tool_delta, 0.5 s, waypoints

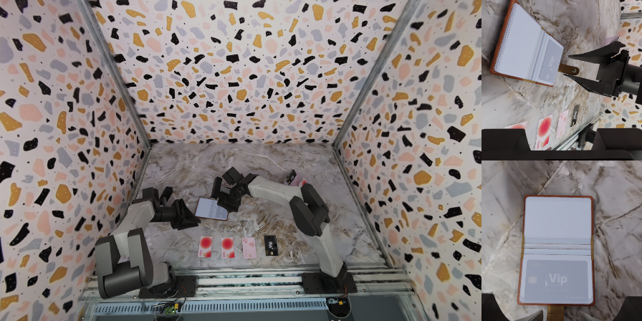R -26 852 448, -50 86 6, 9 -1 100, 42. L -157 769 330, 78 55 29, 51 -83 21, 22. Camera 883, 2 75 66, 100 -3 0

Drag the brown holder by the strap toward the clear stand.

R489493507501496503499
